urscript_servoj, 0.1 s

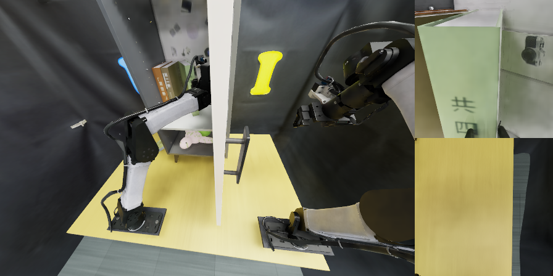R joints -13 77 99 -84 -6 -12, 278 -355 439, 49 0 -87, 1 -100 1, 92. L joints -40 124 125 -3 -75 -2, 507 97 529, 82 58 0, 58 -82 0, 15. Camera -98 -32 707, 73 11 -67, 9 -99 -6
servoj([-0.2286, 1.3468, 1.7318, -1.4601, -0.1006, -0.2131]) # right
rq_move(0) # right
servoj([-0.7002, 2.1582, 2.1764, -0.0533, -1.3071, -0.0263]) # left
rq_move(214) # left

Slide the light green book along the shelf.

servoj([-0.6873, 2.1447, 2.1533, -0.0573, -1.3121, -0.0276]) # left
rq_move(178) # left
